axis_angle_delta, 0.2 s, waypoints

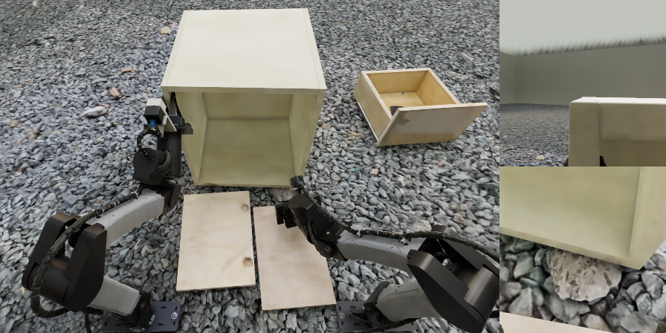R 307 -110 65, 78 20 -59, 25 -97 -1, 93. L 429 208 385, 87 1 49, 0 -100 1, 13. Camera -84 7 828, 57 1 -82, 0 -100 -2

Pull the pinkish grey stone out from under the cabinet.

right position: 0.0 0.0 0.0; rotation: 0.67 -0.73 -0.14 0.2
left position: 1.6 -0.2 0.3; rotation: 0.21 0.93 -0.28 3.5; gripper: 0.0
